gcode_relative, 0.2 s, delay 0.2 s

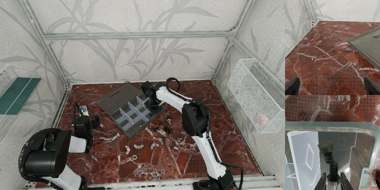R 431 -54 34, 16 -1 -99, -75 -65 -12, 20. L 384 342 81, 90 27 -35, 27 -96 -7, 93. Camera -120 36 816, 67 -3 -74, -5 -100 0

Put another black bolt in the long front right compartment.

T1 G91 G1 X-1.6 Y2.3 Z29.2 A0.1 B0.1 C-0.2 S20.2
